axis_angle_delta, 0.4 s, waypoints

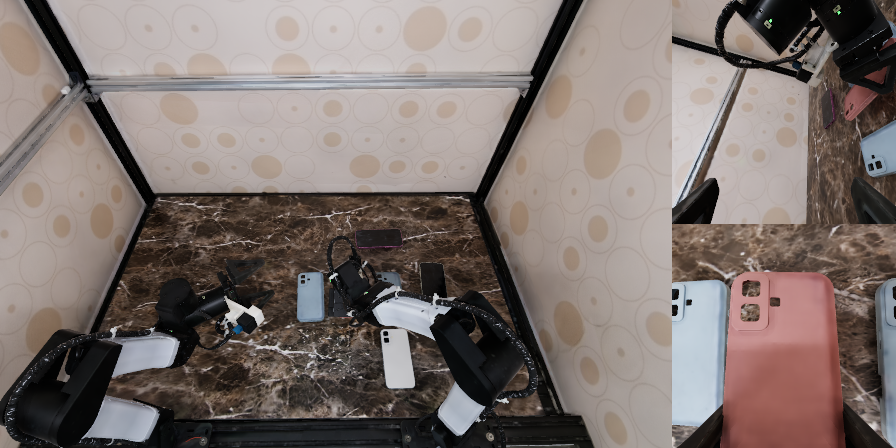R 311 -101 51, 50 12 -86, 3 -99 -12, 74. L 295 101 194, 51 -86 -1, -23 -12 -97, 94. Camera -130 -54 900, 64 -2 -77, -1 -100 1

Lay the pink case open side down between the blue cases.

right position: 1.0 -1.1 -3.2; rotation: -0.83 -0.51 -0.22 9.0; gripper: 5.6
left position: 0.0 0.0 0.0; gripper: 9.5
